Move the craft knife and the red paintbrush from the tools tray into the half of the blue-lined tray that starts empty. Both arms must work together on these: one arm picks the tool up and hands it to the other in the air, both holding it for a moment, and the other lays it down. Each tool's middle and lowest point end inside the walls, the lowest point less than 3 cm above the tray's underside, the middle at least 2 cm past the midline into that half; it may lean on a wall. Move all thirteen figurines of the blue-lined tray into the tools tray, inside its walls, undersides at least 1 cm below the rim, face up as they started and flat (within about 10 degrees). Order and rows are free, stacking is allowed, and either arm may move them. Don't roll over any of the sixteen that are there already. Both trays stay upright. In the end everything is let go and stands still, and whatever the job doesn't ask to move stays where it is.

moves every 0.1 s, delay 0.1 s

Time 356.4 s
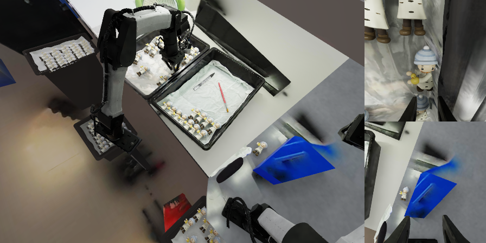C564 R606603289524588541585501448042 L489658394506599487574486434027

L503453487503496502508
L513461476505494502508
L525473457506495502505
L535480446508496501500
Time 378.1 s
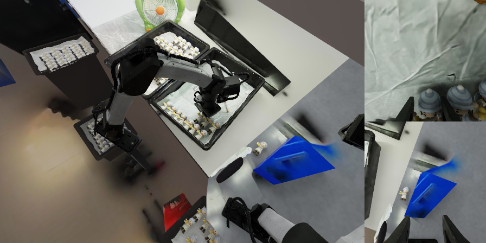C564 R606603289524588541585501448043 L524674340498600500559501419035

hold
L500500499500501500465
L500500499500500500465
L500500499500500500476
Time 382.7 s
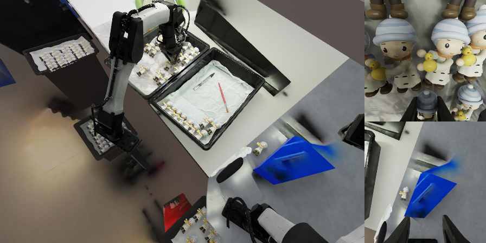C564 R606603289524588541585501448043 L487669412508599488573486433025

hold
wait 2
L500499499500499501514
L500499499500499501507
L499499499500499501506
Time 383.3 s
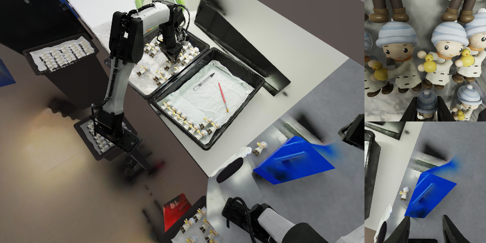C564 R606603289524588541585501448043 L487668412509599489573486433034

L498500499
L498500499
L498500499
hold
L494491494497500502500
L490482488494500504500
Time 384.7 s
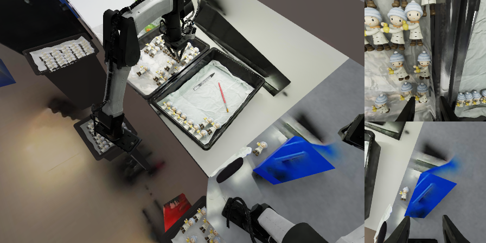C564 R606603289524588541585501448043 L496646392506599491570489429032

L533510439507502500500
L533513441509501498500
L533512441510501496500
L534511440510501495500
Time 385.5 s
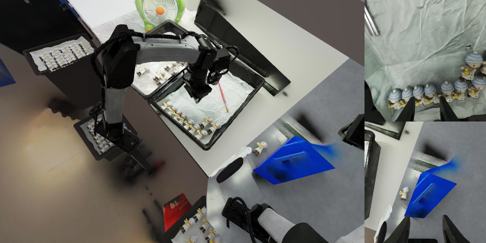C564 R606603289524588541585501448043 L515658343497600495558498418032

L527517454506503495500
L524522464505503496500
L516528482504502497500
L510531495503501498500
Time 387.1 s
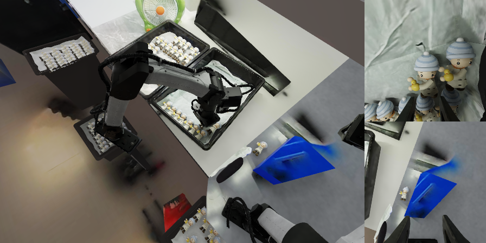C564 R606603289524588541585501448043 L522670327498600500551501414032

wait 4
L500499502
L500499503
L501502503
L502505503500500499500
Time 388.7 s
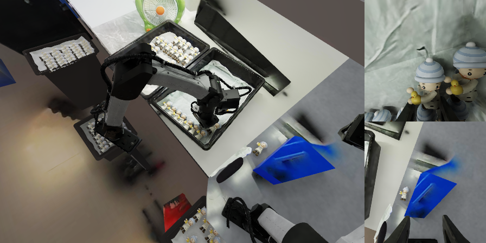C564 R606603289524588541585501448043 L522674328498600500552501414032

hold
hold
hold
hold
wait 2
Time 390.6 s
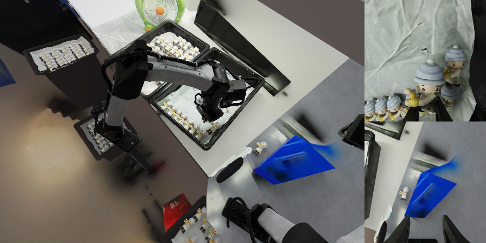C564 R606603289524588541585501448043 L524663331497600500552501414021

L461458545495501501490
L454451552495500499490
L452445552494500497490
L453449549494500496490
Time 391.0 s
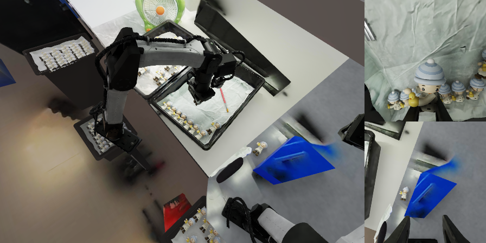C564 R606603289524588541585501448043 L512654352495600498557501418021

L456454548494501495490
L457463550494501495490
L458467551494501494490
L458475553495500493490
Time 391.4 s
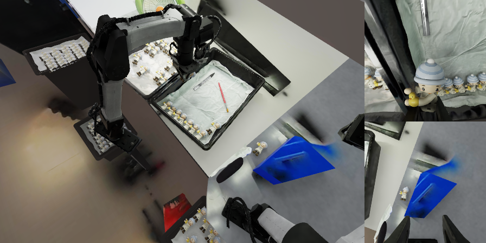C564 R606603289524588541585501448043 L497644374499600495563496423021

L459484553495500494490
L460495553495499495490
L462499554495499494490
L468506554498498494490
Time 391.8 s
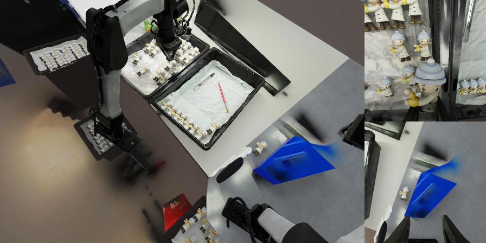C564 R606603289524588541585501448043 L484642394504600495569494428021

L474511555500497493490
L487527538500498494490
L500541526500500494490
L507546510499501495490
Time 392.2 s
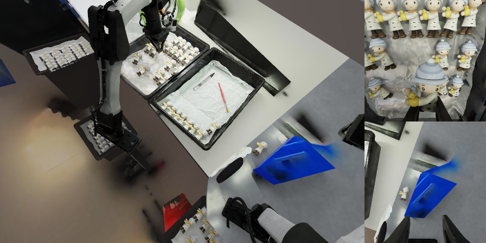C564 R606603289524588541585501448043 L471650412506600495575492434021

L511547502499502496490
L510539498498502496490
L510531497499502496490
L509521496498502496490
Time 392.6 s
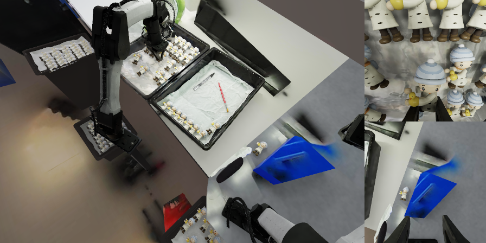C564 R606603289524588541585501448043 L470664411505600492575491434021

L508515493497502497490
L508509494497502496490
L508505494498502496490
L508503494498502496490
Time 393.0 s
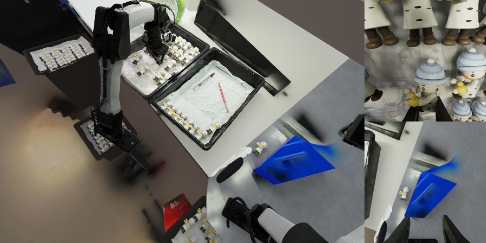C564 R606603289524588541585501448043 L470668411505599491575490434021

L508502494498502496490
L508501495498502496490
L508501495498502496490
L507500495498502497490
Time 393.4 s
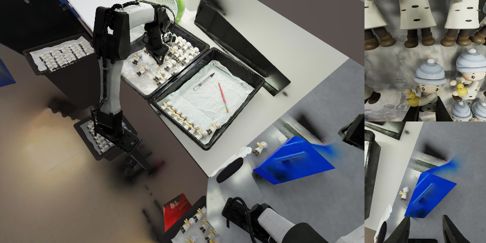C564 R606603289524588541585501448043 L470668410506599491575489434021

L505500496
L504500497
L502500498
hold
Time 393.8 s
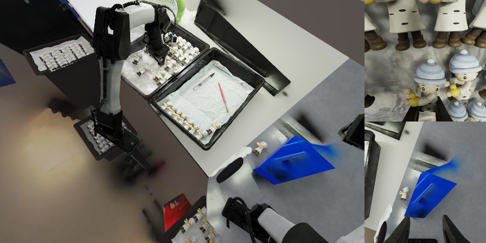C564 R606603289524588541585501448043 L472668410508599489573487433021

hold
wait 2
L499500499500499501514
L499500499500499501506
L499500499500499501505
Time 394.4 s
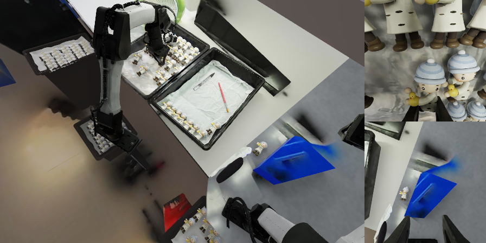C564 R606603289524588541585501448043 L472668410508599489573487433026

hold
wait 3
L496491495497500502500
L492483489494500503500
L491466488494498503500
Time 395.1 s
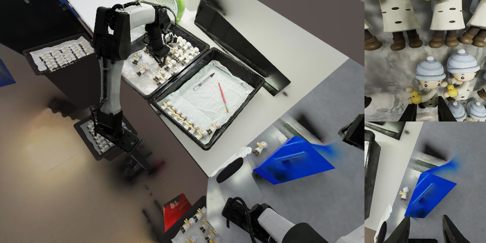C564 R606603289524588541585501448043 L472668409508599488573486433027

L492451490496497503500
L502440485500495502500
L510435477504494502500
L522444461507494501507
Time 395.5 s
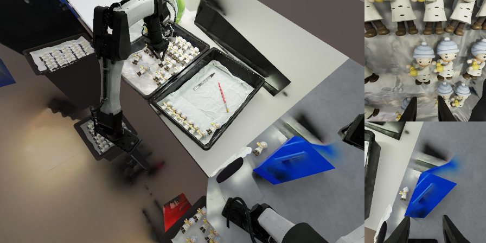C564 R606603289524588541585501448043 L472658407506599485575485435027

L532451452511494500507
L533471442510493499500
L533490442509492499500
L532505444509491500500
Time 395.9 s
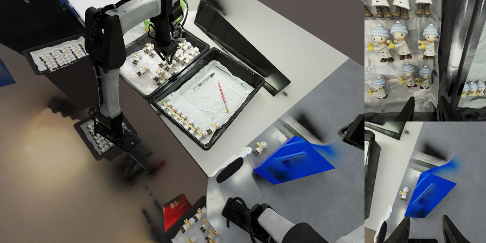C564 R606603289524588541585501448043 L483647388505599490575489435033

L533509447509491499500
L534509447510491498500
L535508447510490497500
L535509447509491497500
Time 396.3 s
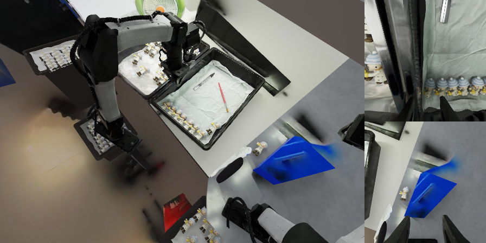C564 R606603289524588541585501448043 L495654361499600491576495435033

L536510446509491497500
L534510449508493496500
L533509451507494496500
L529511463506496495500
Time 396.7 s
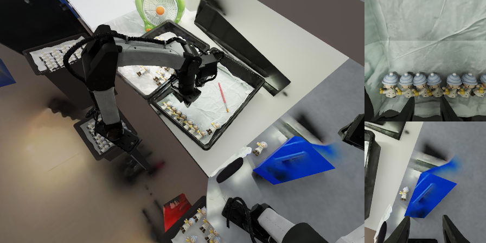C564 R606603289524588541585501448043 L503659342497600495575498434033

L527515473506498496500
L517521489504498498500
L510524499504499498500
L503519506503498499500
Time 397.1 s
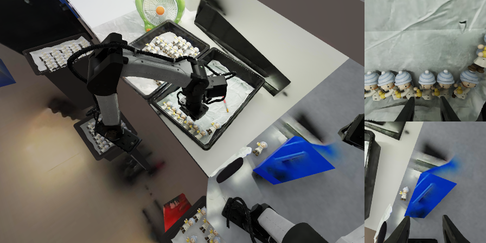C564 R606603289524588541585501448043 L509664330498600497574499432033

L501514507503498500500
L504507508503498499500
L504504507503499499500
L504502507503499498500
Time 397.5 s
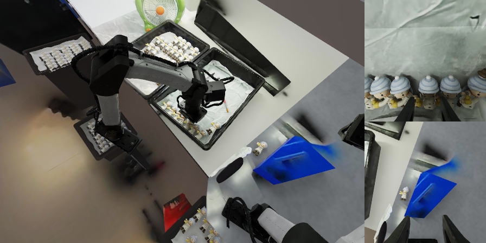C564 R606603289524588541585501448043 L508669330497600496574500432033

L504501507503499498500
L503501508503499499500
L503500507503499499500
L503500506503499499500
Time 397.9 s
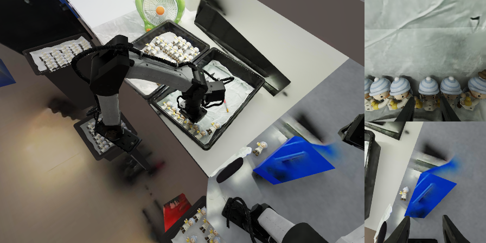C564 R606603289524588541585501448043 L509669330497600497574500432033

L503500505
L502500504
L501500503
hold
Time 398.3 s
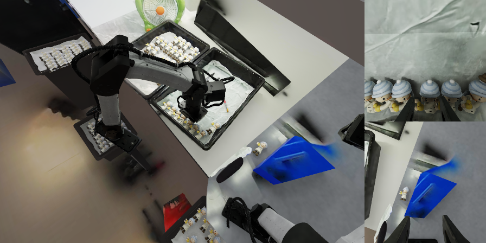C564 R606603289524588541585501448043 L509669331498600499574501432033

hold
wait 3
L502499498500501500500
L503499497500503500500
L503499497
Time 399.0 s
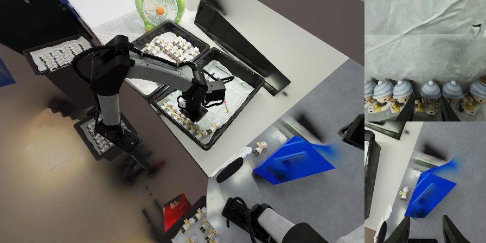C564 R606603289524588541585501448043 L509669331497600499574501433033

L503498497
L504497498
L504497498
L503497499
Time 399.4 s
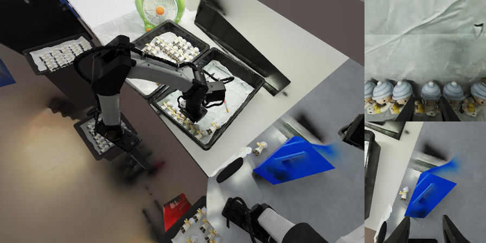C564 R606603289524588541585501448043 L509670331497600499574502433033

L502498499
hold
hold
hold
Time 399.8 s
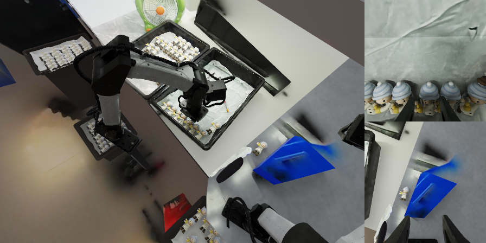C564 R606603289524588541585501448043 L510669332498600500574501433033

L499500499
L498500499
hold
hold
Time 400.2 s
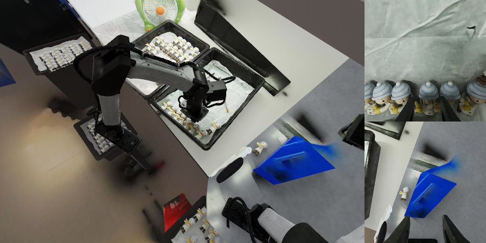C564 R606603289524588541585501448043 L510669331498600500573501432033

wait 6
L500503500500500499500
L502506500
L502509500
L502512500
L500515500
L498517500500500500500
L499514500
L501511500
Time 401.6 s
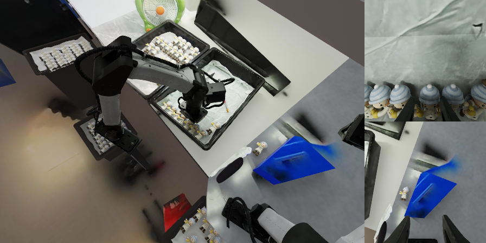C564 R606603289524588541585501448043 L509671331497600499573502432033

L502508500
L502507500
L501507500
L501507500
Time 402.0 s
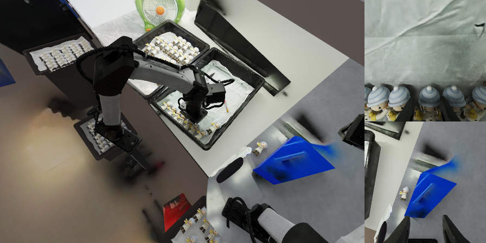C564 R606603289524588541585501448043 L510672331498600499573501432033

L501506500
L502504500
L502502500
hold
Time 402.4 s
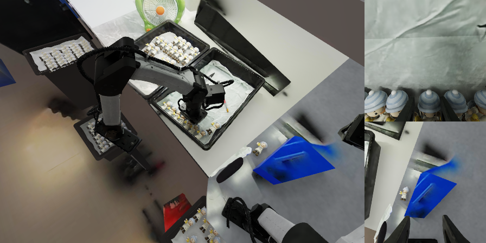C564 R606603289524588541585501448043 L510674331498600500573501432033

hold
hold
L499500500500499500466
L499500500500500500466
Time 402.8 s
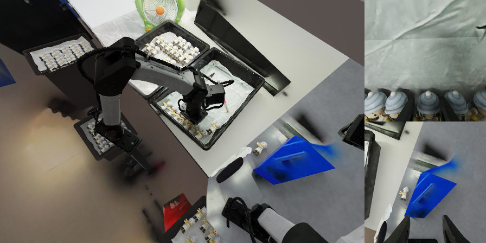C564 R606603289524588541585501448043 L510674331499600500573501432029

L499500500500500501476
L499500500500499500476
L499500500500499500476
L494492500499500503490
L489484500499500506490
L490472501498501507490
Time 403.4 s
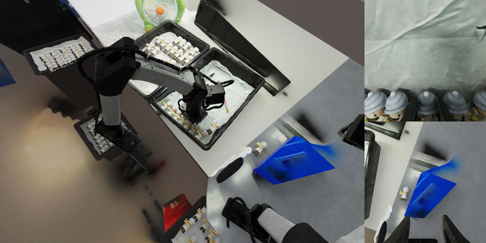C564 R606603289524588541585501448043 L510674331498600500573501432025

L491460503498501507490
L490450506497502506490
L487446509496504504490
L472440518495505502490
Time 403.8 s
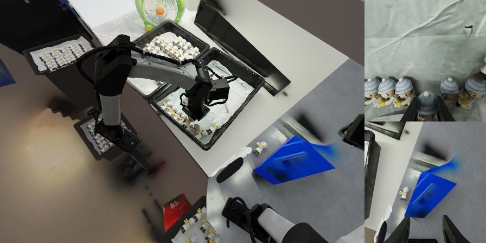C564 R606603289524588541585501448043 L510665332495600500572504430025

L460434525494505500490
L453428529493505498490
L454426529493506495490
L454436531493507494490
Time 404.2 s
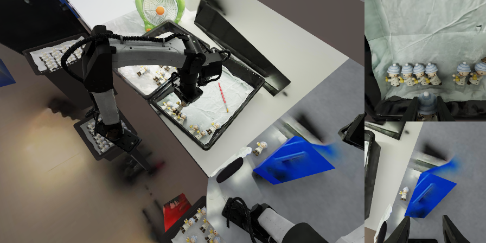C564 R606603289524588541585501448043 L500647345496600497571501430025

L452445533493509493490
L450459539494508492490
L451468543495508489490
L454484546498506488490
